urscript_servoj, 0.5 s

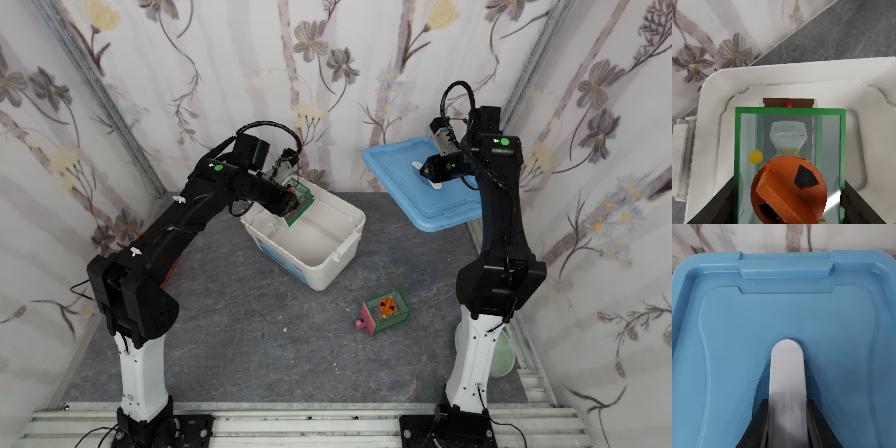R joints -7 129 147 -69 -24 -20, 547 -307 290, 63 33 -71, 40 -92 -7, 26. L joints -24 120 124 -54 9 15, 488 65 244, 51 -39 -77, -65 -75 -5, 66. Camera -57 -60 803, 63 -1 -77, 0 -100 1
servoj([-0.1266, 2.2437, 2.5654, -1.2032, -0.4116, -0.3552]) # right
rq_move(184) # right
servoj([-0.4241, 2.0927, 2.1558, -0.9504, 0.1640, 0.2663]) # left
rq_move(75) # left

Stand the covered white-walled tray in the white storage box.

rq_move(255) # right
servoj([-0.4078, 2.0674, 2.0907, -0.7784, 0.1264, 0.2264]) # left
rq_move(120) # left
